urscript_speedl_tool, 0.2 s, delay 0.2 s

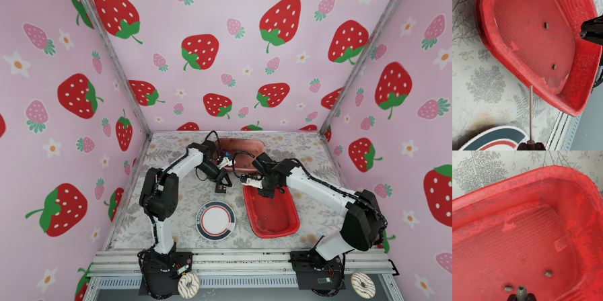R 159 753 388, -13 97 23, 25 -19 95, 6. L 13 744 408, 71 64 -29, 45 -73 -51, 4. Camera 878, 0 77 63, 100 0 0

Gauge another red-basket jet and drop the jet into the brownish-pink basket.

speedl(in_tool([0.059, 0.064, 0.042, -0.27, 0.12, -1.67]), a=5) # right
rq_move(250) # right
speedl(in_tool([0.000, 0.000, 0.000, 0.00, 0.00, 0.00]), a=5) # left
rq_move(255) # left
